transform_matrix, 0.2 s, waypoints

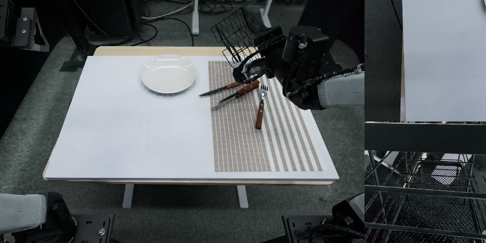R 459 -194 179, 97 7 -22, 15 52 84, 83. L 275 349 304, 47 -1 -88, -1 -100 0, 94. Camera -67 40 550, 57 0 -82, 0 -100 0
right matrix: -0.175 0.149 0.973 0.459 0.850 0.522 0.073 -0.194 -0.497 0.840 -0.218 0.179; gripper: 0.083
left matrix: 0.880 -0.014 0.474 0.275 -0.012 -1.000 -0.006 0.349 0.474 -0.001 -0.881 0.304; gripper: 0.094

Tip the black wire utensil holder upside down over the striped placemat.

right matrix: -0.047 0.187 0.981 0.430 0.834 0.547 -0.065 -0.175 -0.549 0.816 -0.182 0.213; gripper: 0.043
left matrix: 0.880 -0.014 0.474 0.275 -0.012 -1.000 -0.006 0.349 0.474 0.000 -0.880 0.304
